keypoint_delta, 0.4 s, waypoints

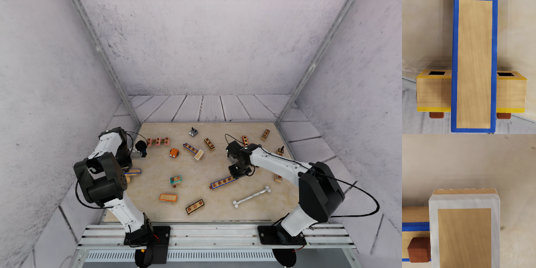R 198 709 304, -1 100 2, 94 1 34, 31. L -422 676 343, -23 96 -14, 49 -1 -87, 57. Camera 784, 0 76 65, 100 0 0

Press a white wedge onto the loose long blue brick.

R500513500535500509477499488 L500500500503500496498500504
